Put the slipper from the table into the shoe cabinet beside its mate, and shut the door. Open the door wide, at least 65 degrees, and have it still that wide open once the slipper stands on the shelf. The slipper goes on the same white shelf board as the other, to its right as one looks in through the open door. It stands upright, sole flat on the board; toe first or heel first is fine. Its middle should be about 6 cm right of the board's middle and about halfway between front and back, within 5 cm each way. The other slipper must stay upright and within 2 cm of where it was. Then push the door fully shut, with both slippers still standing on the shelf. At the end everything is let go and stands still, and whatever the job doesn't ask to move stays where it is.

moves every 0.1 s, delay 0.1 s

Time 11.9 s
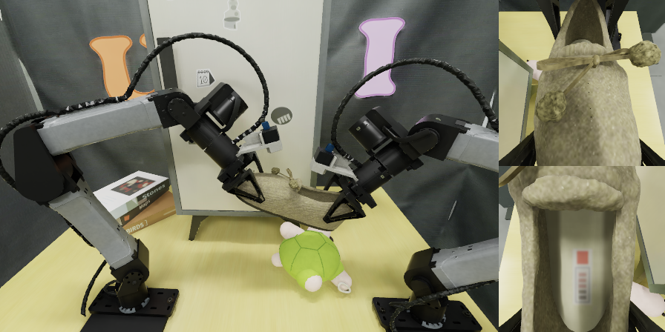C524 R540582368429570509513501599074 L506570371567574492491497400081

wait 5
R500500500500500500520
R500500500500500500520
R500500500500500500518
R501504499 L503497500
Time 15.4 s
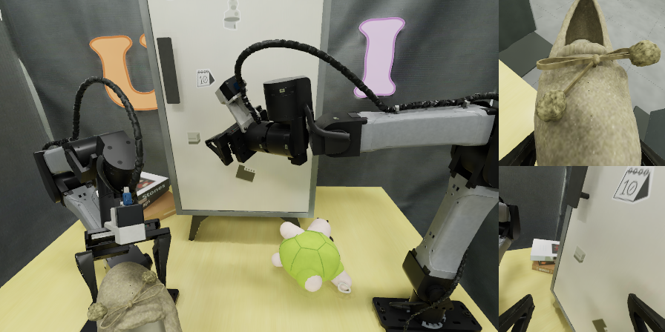C524 R482538386435502576572472563092 L454578311528559424414479452081

R470456513511526528500 L496502491497501502490
R473461510509525527500 L500503495
R478468508507522526500 L503503498
R482474506506520525500 L503504499
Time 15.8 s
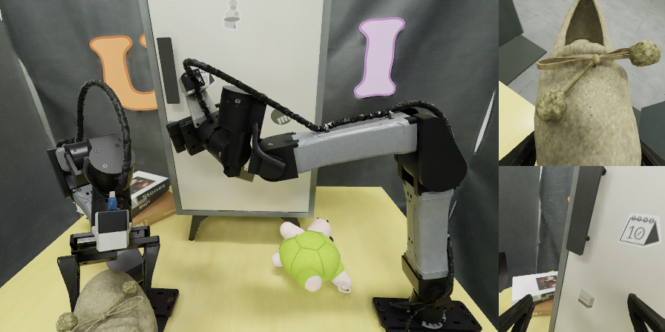C524 R466531389453480586588483544092 L452577309526557422414477455081

R491481504505516521500 L503505500
R497486503504513517500 L503505500
R505491501502509511500 L503505500
R508492501500506508500 L502503500
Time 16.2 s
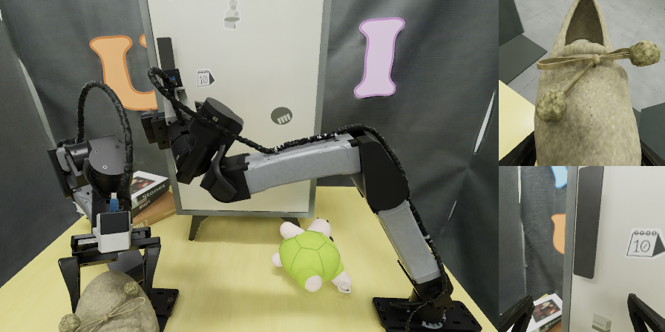C524 R460527390469468589595496532092 L453578309526557422414477454081

R507496501499504504500
R504499500498503503500
R501502500
R499505500
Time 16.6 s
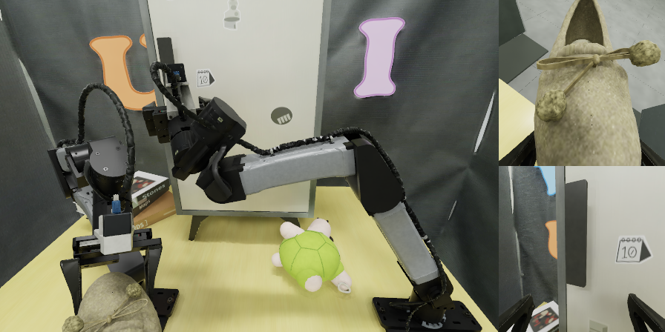C524 R463525390472466590596501529092 L453578308527557422415477453081

R498506500
R497506500
R498504500
hold
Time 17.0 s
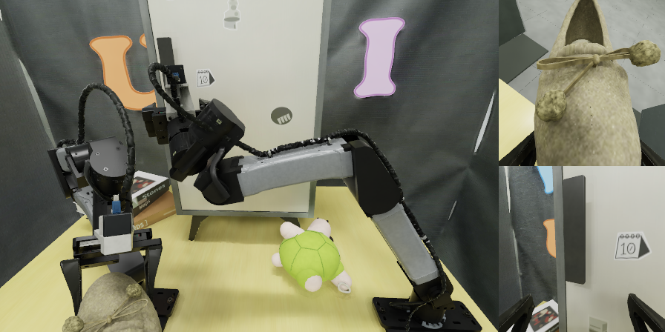C524 R462526390474468591596501528092 L453578308527557422415477453081

hold
hold
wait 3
R496496509501499499460
R493493518501500499460
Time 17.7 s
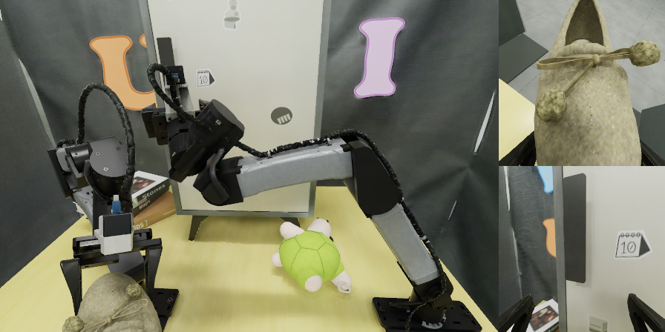C524 R462526390474468591596501528074 L453578308527557422415477453081

R489491526502500499477
R486492531
R485497531502499497500
R485498527501498497500
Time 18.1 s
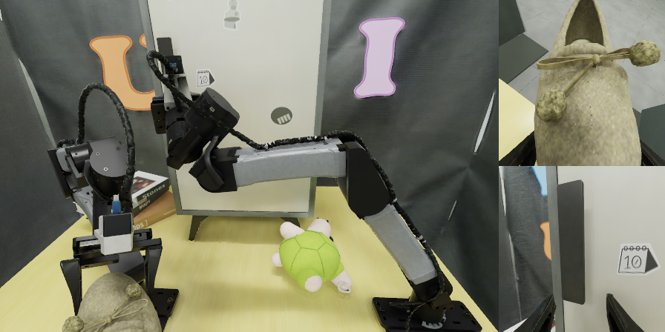C524 R461522397476467591597502526051 L453578308527557422415477453081

R485499522501497497500
R486498520501497498500
R489501514501497498500
R492503509501497498500
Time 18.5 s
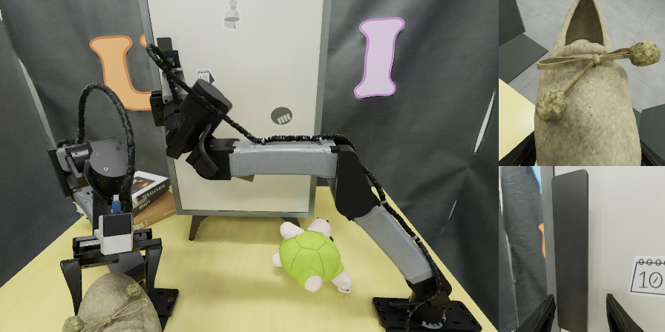C524 R458520403475466591596501527051 L453578308527557422415477453081

R493505505500497498500
R495504504
R496503504
R497502504
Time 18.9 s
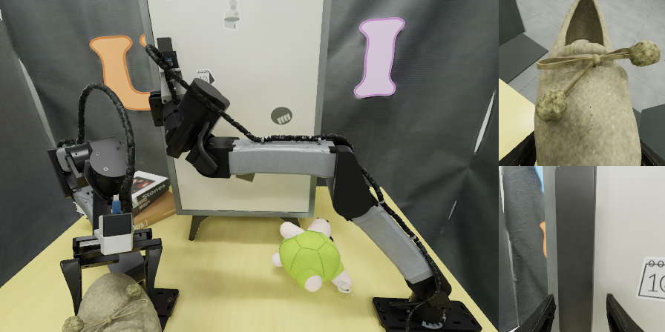C524 R457520403473467591596500528051 L453578308527557422415477453081

R498502503
R499501503
R500502502
hold
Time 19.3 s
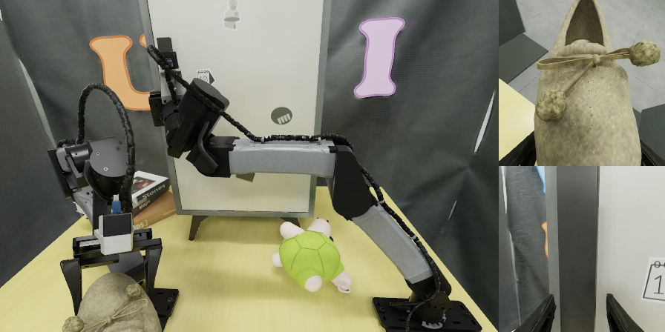C524 R456521404472467590596500529051 L453578308527557422415477453081

hold
R502498500
R502496499
R502496500
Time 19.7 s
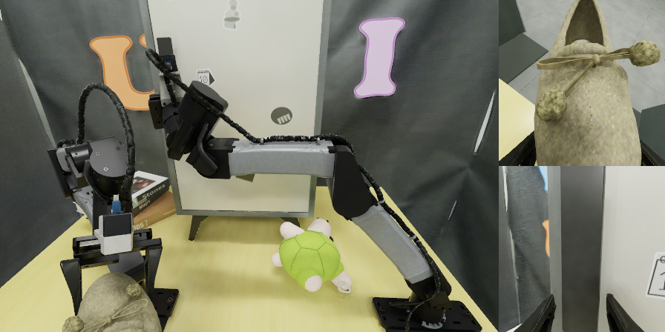C524 R456522404472467590596499529051 L453578308527557422415477453081

R502497500
R502497500
R502497499
R502497500
R502497500
R502497500
R502497500
R502497500
R502497500
R502497500
R502497500
R502497500500501500460
R502497500500501500460
R501499500500501500468
R502499500500501500471
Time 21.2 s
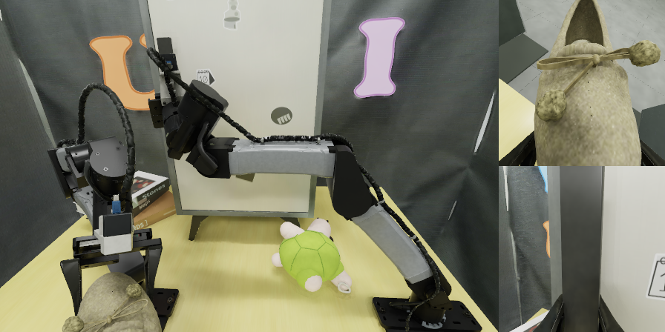C524 R456521404472467590595500530029 L453578308527557422415477453081

R502499500500501500471
R502499500500501500471
R502499500
R502499500
R502499500
R502499500
R502499489501497500490
R502499479501494499490
R505499464500488499490
